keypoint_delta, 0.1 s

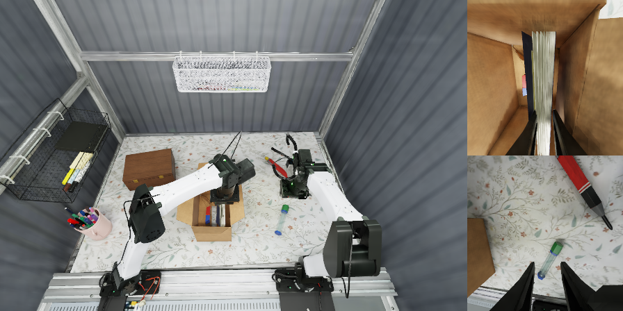R 214 756 422, -15 96 24, 99 15 5, 39. L -39 742 381, -10 99 13, 99 10 5, 20. Camera 877, 0 77 64, 100 0 0

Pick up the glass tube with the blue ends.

R488521475521514489535505440 L497469498509498495517503497
